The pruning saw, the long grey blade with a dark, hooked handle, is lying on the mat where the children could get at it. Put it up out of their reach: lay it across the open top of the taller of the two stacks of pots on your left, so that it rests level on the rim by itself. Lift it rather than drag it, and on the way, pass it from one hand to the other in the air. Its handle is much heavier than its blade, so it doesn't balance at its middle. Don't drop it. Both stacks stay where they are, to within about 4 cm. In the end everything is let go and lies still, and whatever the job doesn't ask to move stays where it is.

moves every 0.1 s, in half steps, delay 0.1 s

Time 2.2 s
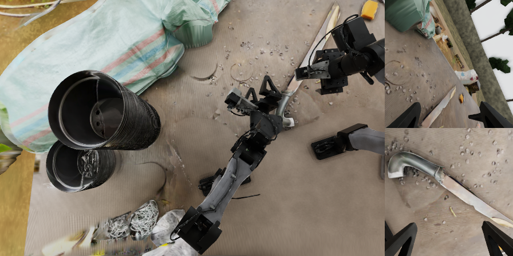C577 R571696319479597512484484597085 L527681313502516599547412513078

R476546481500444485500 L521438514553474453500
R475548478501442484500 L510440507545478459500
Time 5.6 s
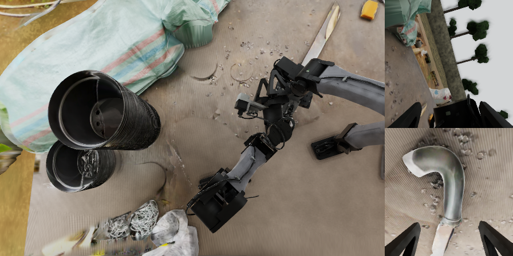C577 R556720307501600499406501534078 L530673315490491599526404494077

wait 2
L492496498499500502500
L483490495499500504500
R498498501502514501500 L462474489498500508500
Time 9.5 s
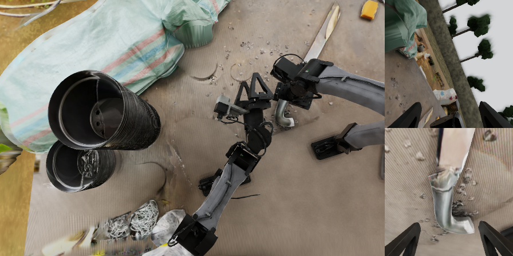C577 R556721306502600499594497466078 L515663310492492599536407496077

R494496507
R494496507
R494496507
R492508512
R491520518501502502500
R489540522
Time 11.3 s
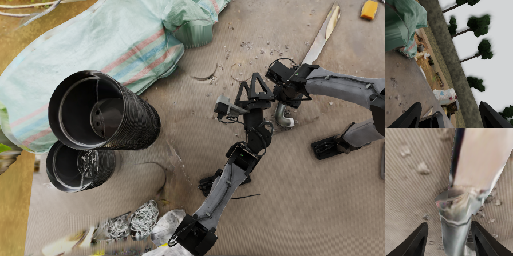C577 R554734310500600500594500465058 L515663310492492599535407496077

R507510496498500499460
R502504499500500500460
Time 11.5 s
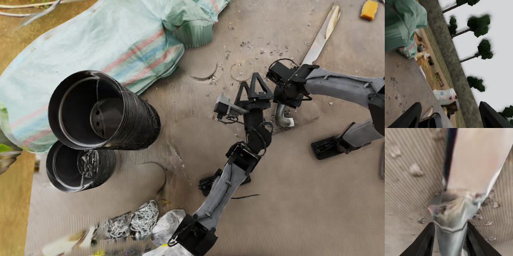C577 R555735309501600500594499465037 L515663310492492599535407496077

R501504498500500500464
R501504498500500500464
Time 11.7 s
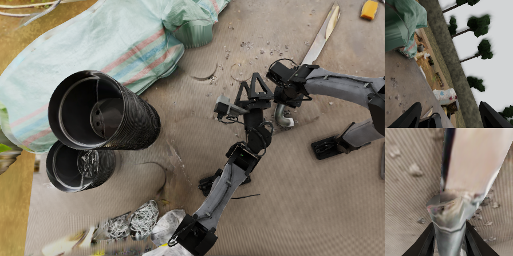C577 R555735309501600500594499465037 L515663310492492599535407496077

R501504498500500500464
R502494499
R503486497
R502464499500496500490
R502442501
R503420503504486499490
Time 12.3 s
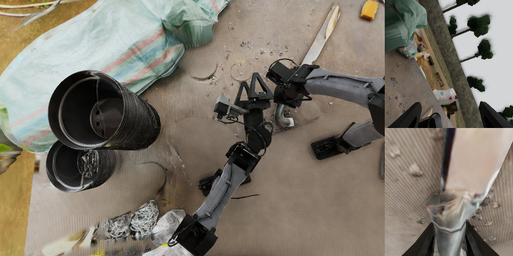C577 R555735309501600499594498465037 L515663310492492599535407496077

R502398507509478498490
R500390515515468498490
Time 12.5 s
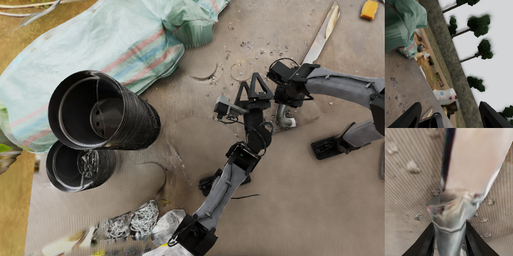C577 R555731309502600498595498469037 L515663310492492599535407496077

R505392518518460495490
R513402518521454492490
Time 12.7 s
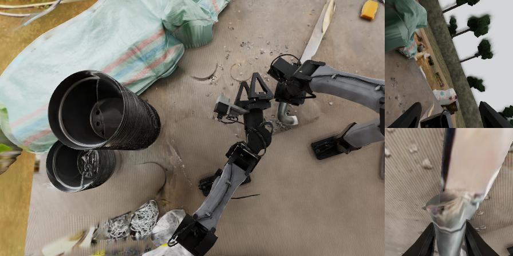C577 R554725310500600501597500476037 L515663310492492599535407496077

R517406520524450488490
R517406521526448491490
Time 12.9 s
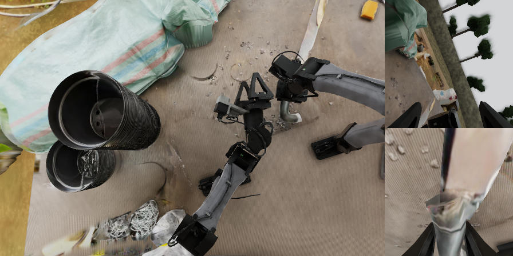C577 R555722310501600503599499487037 L515663310492492599535407496077

R513402527529446494490
R511402528530446496490
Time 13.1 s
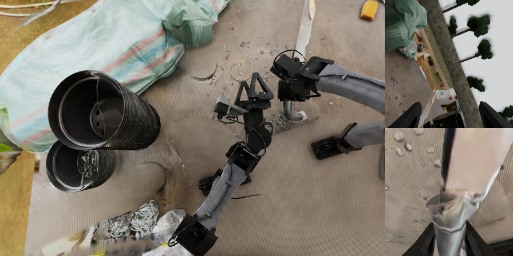C577 R556718311502600506600498499037 L515663310492492599535407496077

R510404530530446496490
R510406530530448498490
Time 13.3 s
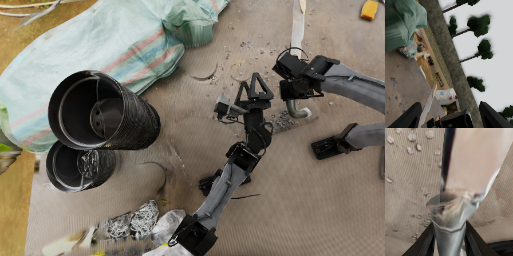C577 R557715312501600510599498512037 L515663310492492599535407496077

R509408532529448500490
R508408531530446503490
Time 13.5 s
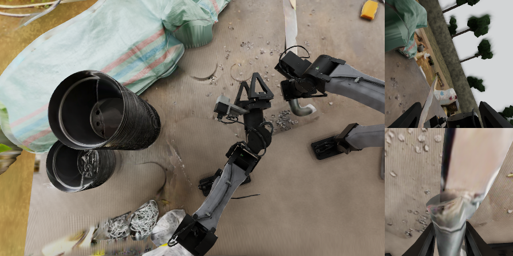C577 R557712312500599512597497525037 L515663310492492599535407496077

R508406536530446505490
R508406538531448507490
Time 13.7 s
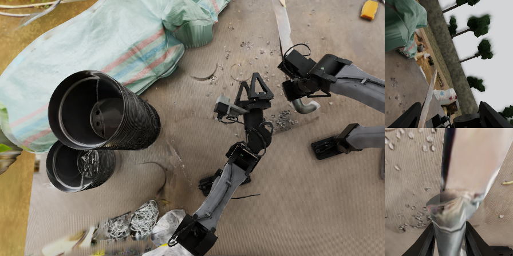C577 R558709313497599515593497537037 L515663310492492599535407496077

R503408538529448506490
R500410535528448510490
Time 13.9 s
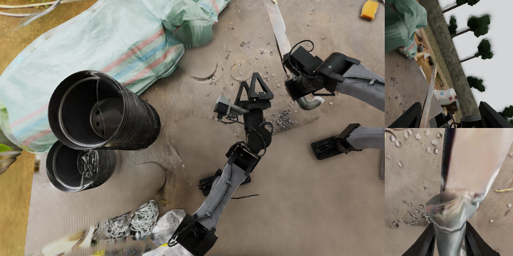C577 R559706315495598517588496548037 L515663310492492599535407496077

R497412532526446512490
R494412529525446515490
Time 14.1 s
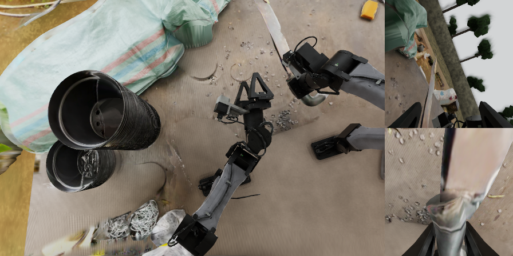C577 R561703317493598518580495560037 L515663310492492599535407496077

R490410528524444517490
R488412528524444519490
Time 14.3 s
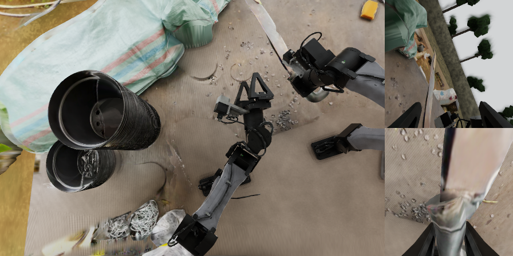C577 R562701318489598518572495569037 L515663310492492599535407496077

R486412527523442521490
R485414525523442521490
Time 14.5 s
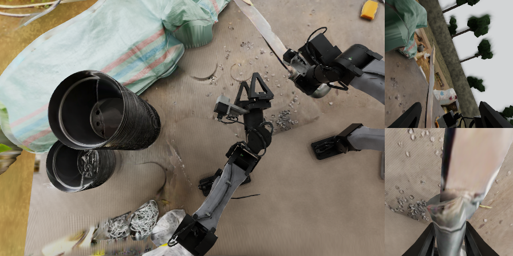C577 R563700319487598518565495576037 L515663310492492599535407496077

R483414522521440523490
R482416520521440523490
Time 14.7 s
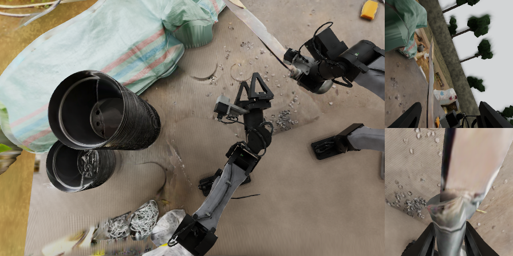C577 R563699320483597516555496583037 L515663310492492599535407496077

R482418520521440523490
R480424519519440522490
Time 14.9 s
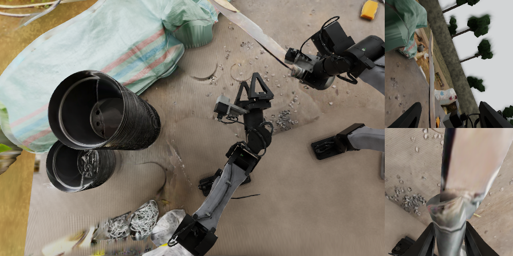C577 R564696322478597515545496589037 L515663310492492599535407496077

R480428517517438521490
R478434519513438520490
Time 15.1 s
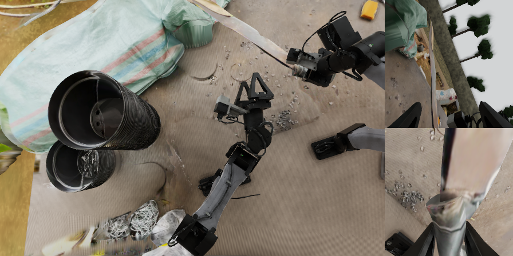C577 R565694323475596513533496594037 L515663310492492599535407496077

R479440517511438520490
R478442512511438520490
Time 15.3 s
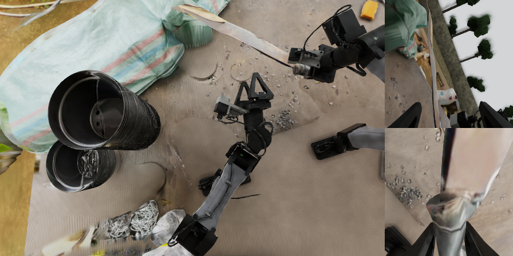C577 R565693325472596508517496598037 L515663310492492599535407496077

R479444508509440519490
R479444507508440521490
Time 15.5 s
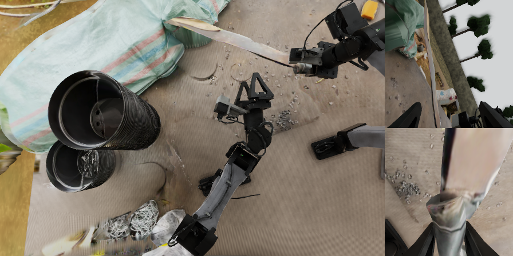C577 R566692326470595505507497600037 L515663310492492599535407496077

R479446507507440521490
R482450505507444521490
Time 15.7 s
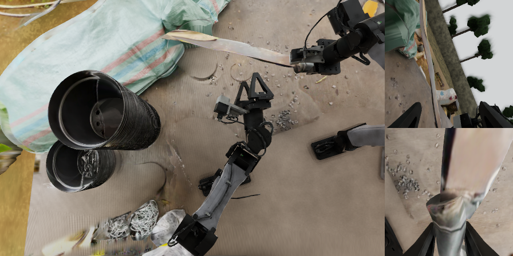C577 R566692328469595502494496600037 L515663310492492599535407496077

R481450501505448520490
R481452494505458520490
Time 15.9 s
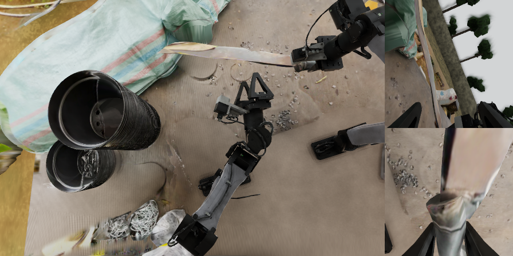C577 R566691329468595498482496598037 L515663310492492599535407496077

R480452490503468518490
R479454488501480517490
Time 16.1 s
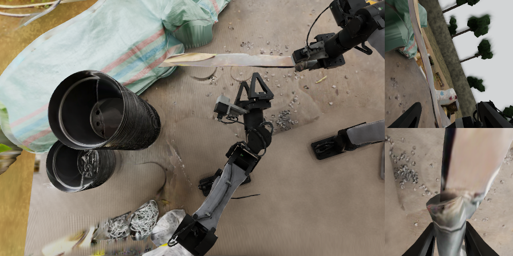C577 R566691329468595496474495596037 L515663310492492599535407496077

R477454487501488517490
R476456489501494517490
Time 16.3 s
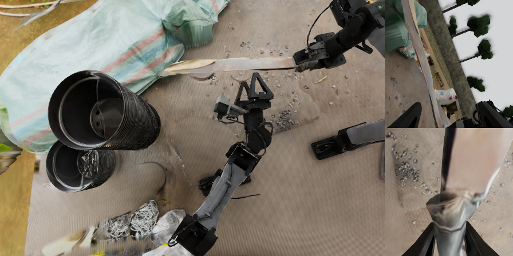C577 R566691329468595495471495595037 L515663310492492599535407496077

R476456489499496516490
R476456489499496518490
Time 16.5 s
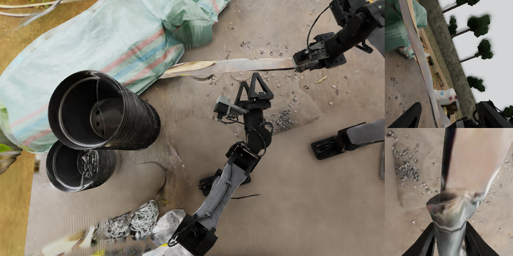C577 R566690329468594495470495595037 L515663310492492599535407496077

R478460489499498516490
R482474489498498514490
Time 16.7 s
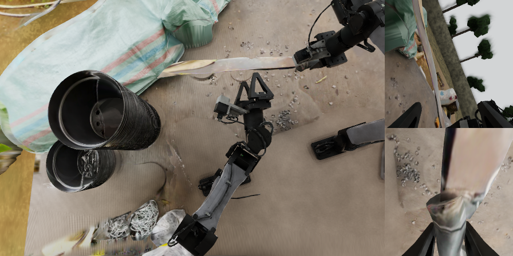C577 R565687329464593495469493595037 L515663310492492599535407496077

R490486491498500508490
R495490494
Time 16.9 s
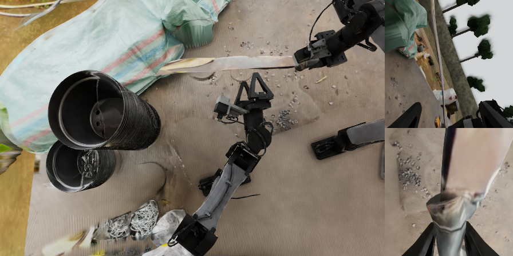C577 R564686328462592493469494595037 L515663310492492599535407496077

R498492499
R499494502
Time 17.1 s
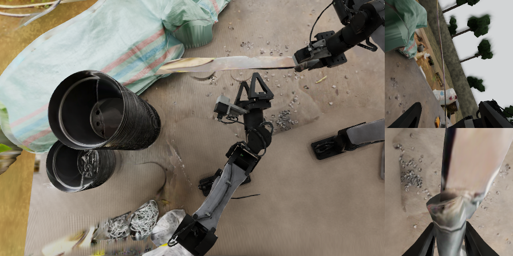C577 R564686328461592493469495595037 L515663310492492599535407496077

R499496502
R501496502
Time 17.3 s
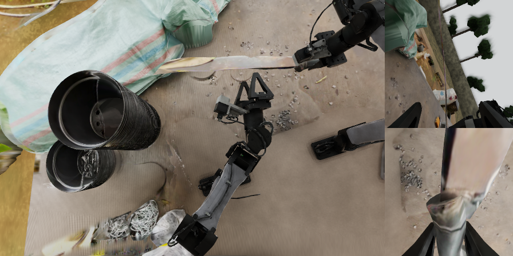C577 R563686328461592493469494595037 L515663310492492599535407496077

R501496502
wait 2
L493504523498498499500
L485510546494496500500
L484508568494498498500
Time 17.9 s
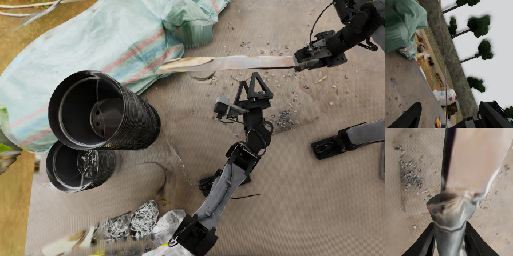C577 R564686328461592493469494595037 L513662312489493599535407497077

L495506582497504497500
L507504571499510496491
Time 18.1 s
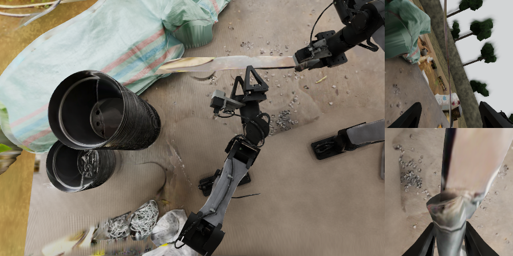C577 R564685328461592493469494595037 L511664319486497599537407502077

L511494555504510495491
L511480532508510494482
